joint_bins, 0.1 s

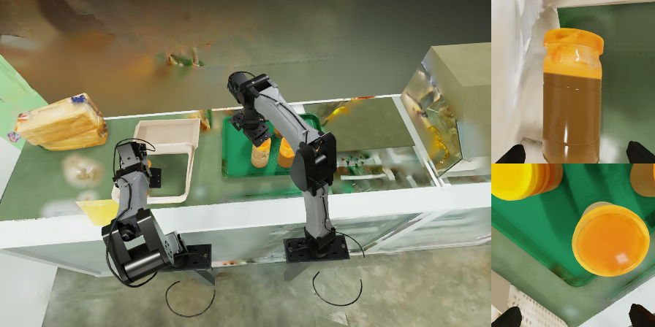R joints 30 114 116 -84 1 80, 352 -29 181, 13 7 -99, -76 -64 -14, 89. L joints 21 69 41 -31 -9 21, 262 363 88, 40 33 -85, 11 -94 -32, 83. Camera -175 2 897, 50 -1 -86, -6 -100 -2

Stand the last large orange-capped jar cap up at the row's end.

129 132 135 124 115 128 248 129 135 132 124 127 129 214
